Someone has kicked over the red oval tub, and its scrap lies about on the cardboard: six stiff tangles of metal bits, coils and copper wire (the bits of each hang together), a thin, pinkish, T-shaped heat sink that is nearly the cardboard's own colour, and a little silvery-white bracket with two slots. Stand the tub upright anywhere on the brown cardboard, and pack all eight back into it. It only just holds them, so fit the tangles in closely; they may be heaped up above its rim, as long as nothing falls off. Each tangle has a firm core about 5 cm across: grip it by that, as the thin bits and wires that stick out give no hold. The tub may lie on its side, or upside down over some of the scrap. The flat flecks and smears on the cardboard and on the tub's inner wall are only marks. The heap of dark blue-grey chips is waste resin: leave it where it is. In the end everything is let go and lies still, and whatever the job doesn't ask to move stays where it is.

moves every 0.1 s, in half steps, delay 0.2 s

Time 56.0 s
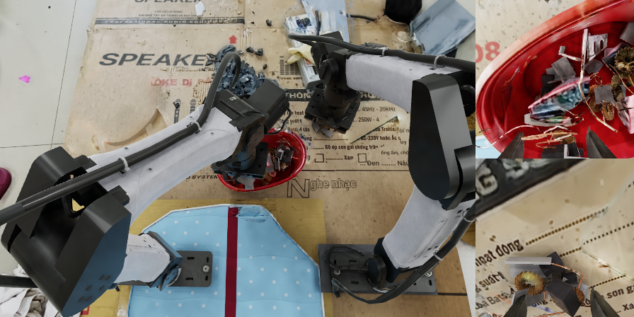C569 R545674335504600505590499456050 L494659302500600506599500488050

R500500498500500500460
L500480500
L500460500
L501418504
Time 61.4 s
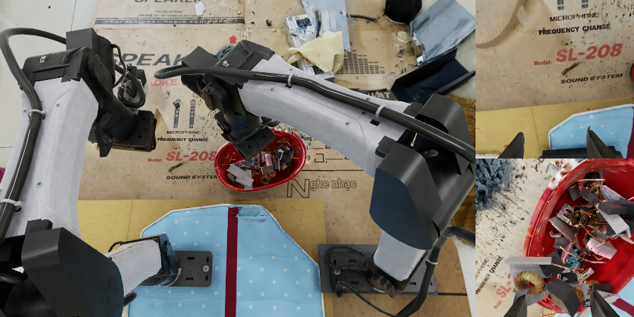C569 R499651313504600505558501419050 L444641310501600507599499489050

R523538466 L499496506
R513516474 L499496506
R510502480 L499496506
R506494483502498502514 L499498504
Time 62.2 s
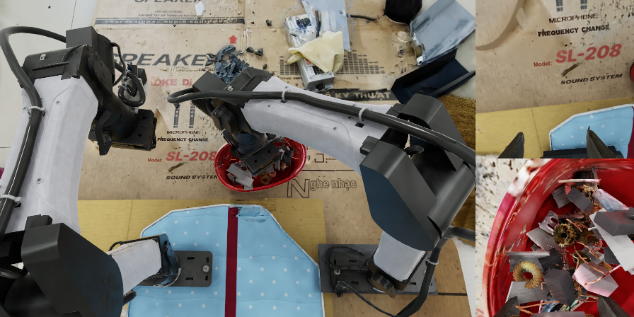C569 R502660310507600503559498419062 L444640311502600508599499488050

R504496493
R503480496
R502460498
R498412502504500499500
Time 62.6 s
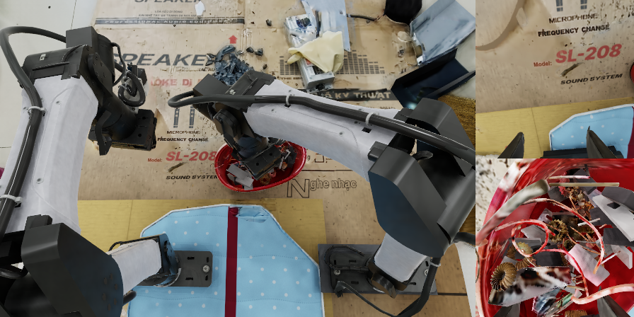C569 R503659308507600503560498420062 L444640311502600508599499488050

R487370512510500500500
R482376519516500501500
R482404519516500499500
R491450515511502496500
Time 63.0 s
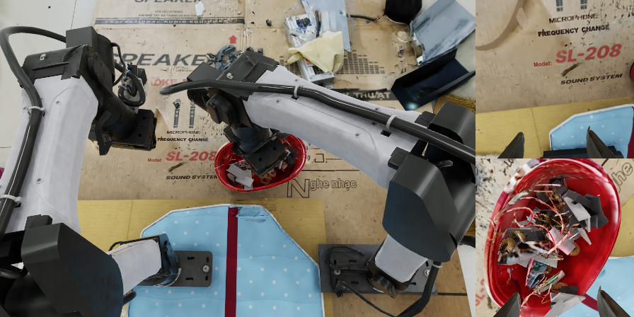C569 R503643307511599503560496420062 L444640311502600508599499488050

R491478513507502497500
R494496511
R494500509
R494500509
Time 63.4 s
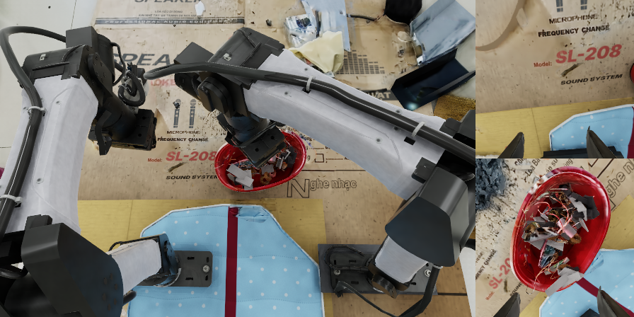C569 R503637307511599507560499420062 L444640311502600508599499488050

R494500509
R495504507
R497508504
R500506502
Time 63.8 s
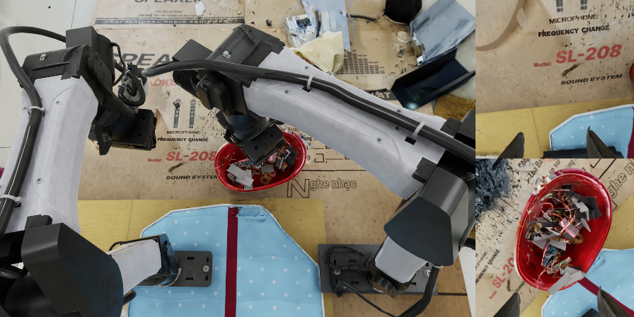C569 R502636308511599508560500420062 L444640311502600508599499488050

hold
hold
hold
hold
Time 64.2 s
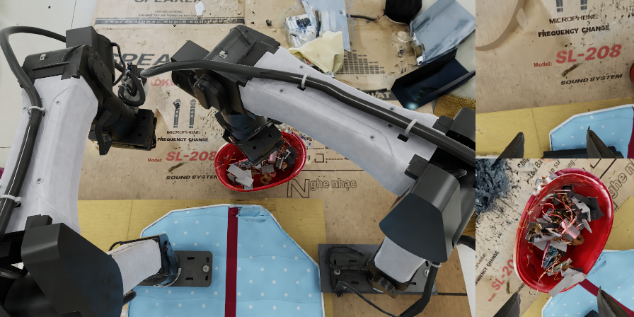C569 R502637308512599508560499420062 L444640311502600508599499488050

hold
hold
hold
hold
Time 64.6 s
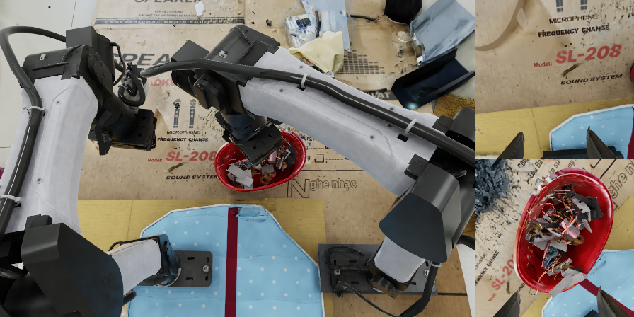C569 R502637308512599508560499420062 L444640311502600508599499488050

hold
hold
hold
hold
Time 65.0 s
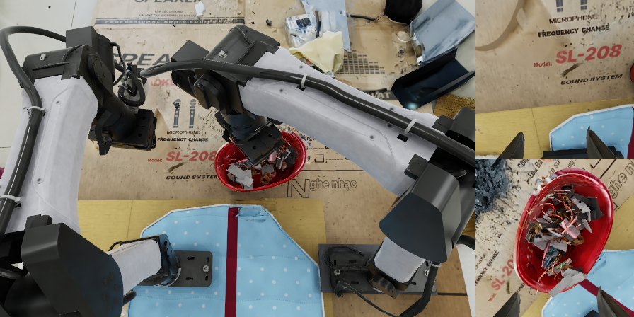C569 R502637308512599508560499420062 L444640311502600508599499488050

hold
hold
hold
hold
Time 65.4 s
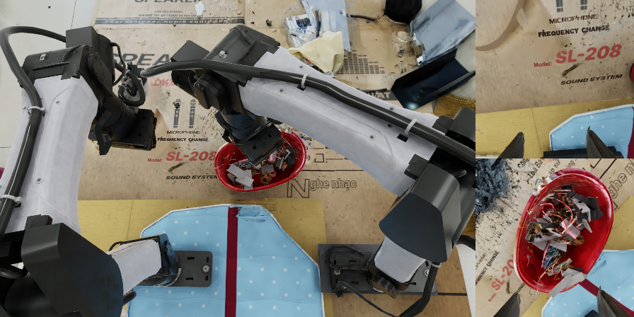C569 R502637308512599508560499420062 L444640311502600508599499488050

done
